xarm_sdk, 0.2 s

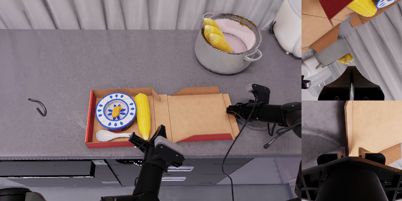R 356 -322 26, 49 38 -78, -3 91 42, 28. L 237 -41 144, 94 -24 -24, 33 81 49, 0. Camera -8 -2 711, 52 -2 -85, -3 -100 0
right.set_servo_cartesian([356.2, -321.8, 25.8, 151.7, 27.1, 167.9])
right.set_gripper_position(281)
left.set_servo_cartesian([236.6, -41.1, 143.8, 116.0, 57.3, 98.2])
left.set_gripper_position(0)

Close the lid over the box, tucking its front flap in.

right.set_gripper_position(0)
left.set_servo_cartesian([236.6, -41.2, 143.8, 116.0, 57.3, 98.4])
